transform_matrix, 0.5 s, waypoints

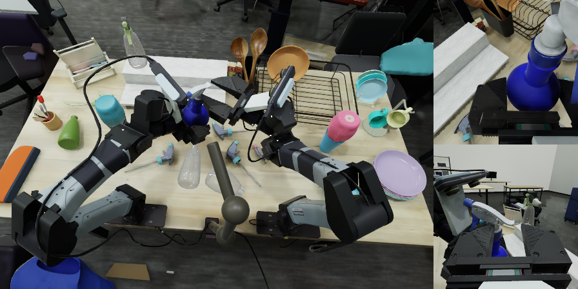R 282 21 326, 41 89 21, 90 -43 8, 49. L 279 61 208, 64 -60 -48, -73 -67 -14, 83. Camera -186 -20 849, 49 2 -87, 7 -100 1
right matrix: -0.169 0.897 0.410 0.282 -0.157 -0.435 0.887 0.021 0.973 0.085 0.214 0.326; gripper: 0.049
left matrix: 0.232 -0.729 0.644 0.279 -0.440 -0.669 -0.599 0.061 0.868 -0.145 -0.476 0.208; gripper: 0.083

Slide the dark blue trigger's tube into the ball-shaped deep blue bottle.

right matrix: -0.169 0.934 0.314 0.316 0.027 -0.314 0.949 -0.045 0.985 0.169 0.028 0.397; gripper: 0.052
left matrix: -0.057 -0.995 0.081 0.260 -0.427 -0.049 -0.903 0.055 0.902 -0.086 -0.423 0.211; gripper: 0.044
